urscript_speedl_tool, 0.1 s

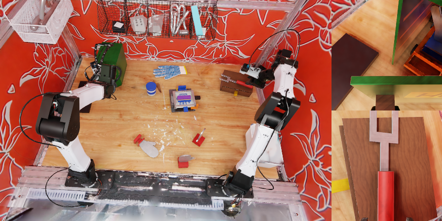R 465 741 628, -29 85 45, 39 -32 86, 34. L -313 743 597, -44 62 66, 83 0 55, 14. Camera 857, 2 86 50, 100 -2 0

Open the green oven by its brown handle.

speedl(in_tool([0.000, 0.000, 0.000, 0.00, 0.00, 0.00]), a=5) # right
rq_move(160) # right
speedl(in_tool([-0.024, 0.002, -0.031, 0.28, 0.01, -0.17]), a=5) # left
rq_move(227) # left
